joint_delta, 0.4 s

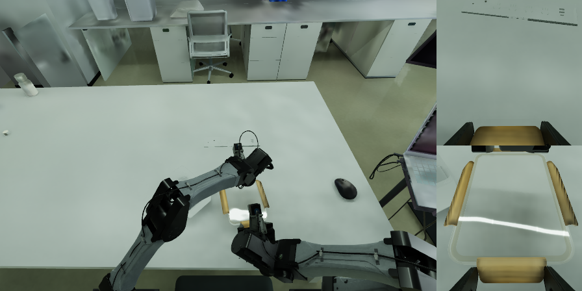R joints 70 73 31 -14 46 47, 205 -95 98, 81 12 -58, 15 -99 0, 64. L joints -51 138 122 -49 -36 -51, 430 -61 99, 68 11 -73, 14 -99 -1, 64. Camera -106 -6 817, 69 2 -72, 1 -100 -3

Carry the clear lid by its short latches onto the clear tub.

R446531565525389369496 L560434433467514457496
